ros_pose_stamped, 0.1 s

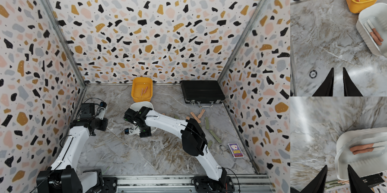R 269 49 71, 19 -13 -97, 98 13 17, 48. L 299 298 140, 54 -15 -83, -26 -96 0, 22. Camera -126 67 871, 65 -1 -76, -1 -100 1
right_pose: {position: {x: 0.2688, y: 0.0493, z: 0.0712}, orientation: {x: 0.660, y: 0.742, z: 0.015, w: 0.114}}
right_gripper: {position: 0.0480}
left_pose: {position: {x: 0.2988, y: 0.2976, z: 0.1397}, orientation: {x: 0.947, y: -0.127, z: 0.293, w: 0.040}}
left_gripper: {position: 0.0219}

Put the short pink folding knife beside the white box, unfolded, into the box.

right_pose: {position: {x: 0.2575, y: 0.0201, z: 0.1112}, orientation: {x: 0.713, y: 0.689, z: 0.061, w: 0.113}}
right_gripper: {position: 0.0490}
left_pose: {position: {x: 0.2904, y: 0.2580, z: 0.1517}, orientation: {x: 0.934, y: -0.105, z: 0.328, w: 0.092}}
left_gripper: {position: 0.0221}
